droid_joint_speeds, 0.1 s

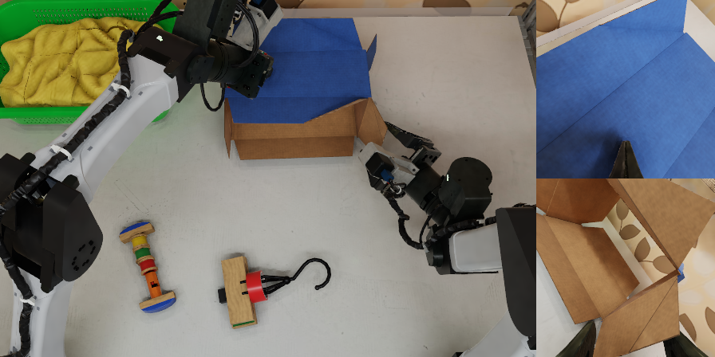R joints 1 105 26 67 -32 -50, 403 -209 92, 82 54 -18, 50 -53 68, 59. L joints -28 130 121 -41 18 1, 498 -20 159, 39 -56 -73, -64 -74 22, 0. Camera 14 -27 834, 40 1 -92, 0 -100 -1

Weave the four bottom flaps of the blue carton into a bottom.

[0.04, -0.18, 0.03, -0.33, 0.08, -0.76, 0.37, 0.00, 0.01, 0.02, -0.01, 0.00, 0.00, 1.00]
